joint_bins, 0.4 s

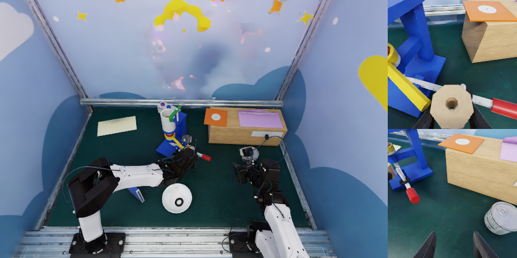R joints -4 44 20 -8 -23 -14, 278 -262 150, 82 32 -47, 37 -93 0, 47. L joints -56 107 63 7 -35 -27, 351 -41 125, 84 -22 -49, -22 -97 4, 40. Camera -131 -47 880, 63 -2 -77, -1 -100 2

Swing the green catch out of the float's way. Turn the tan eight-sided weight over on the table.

128 128 128 128 128 128 128 129 136 131 132 130 129 79
